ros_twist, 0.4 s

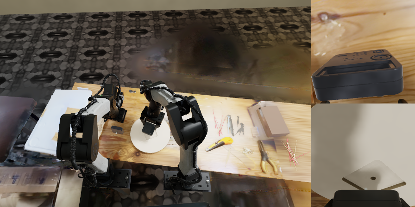R 246 -2 56, -27 16 -95, -34 -94 -6, 56. L 295 175 40, 22 -3 -97, -20 -98 -2, 66. Camera -119 -32 881, 52 1 -86, 4 -100 1

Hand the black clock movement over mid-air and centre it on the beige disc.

right_twist: {linear: {x: -0.009, y: -0.004, z: -0.031}, angular: {x: -0.05, y: 0.10, z: 0.00}}
right_gripper: {position: 0.015}
left_twist: {linear: {x: 0.006, y: 0.002, z: -0.037}, angular: {x: 0.01, y: 0.13, z: 0.00}}
left_gripper: {position: 0.065}
